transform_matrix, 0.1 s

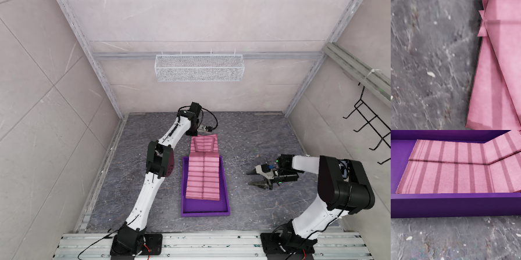R 246 -193 76, 5 94 -35, 100 -4 2, 47. L 567 73 50, 42 -10 -90, -90 13 -43, 50. Camera -51 68 801, 64 0 -77, -1 -100 0
right matrix: -0.009 0.999 0.047 0.246 0.348 -0.041 0.937 -0.193 0.937 0.025 -0.347 0.076; gripper: 0.047
left matrix: -0.157 -0.895 0.417 0.567 -0.987 0.127 -0.098 0.073 0.034 -0.427 -0.904 0.050; gripper: 0.050

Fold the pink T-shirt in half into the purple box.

right matrix: 0.006 0.999 0.048 0.242 0.333 -0.047 0.942 -0.192 0.943 0.011 -0.333 0.079; gripper: 0.048
left matrix: -0.157 -0.887 0.434 0.568 -0.987 0.130 -0.092 0.072 0.024 -0.443 -0.896 0.052
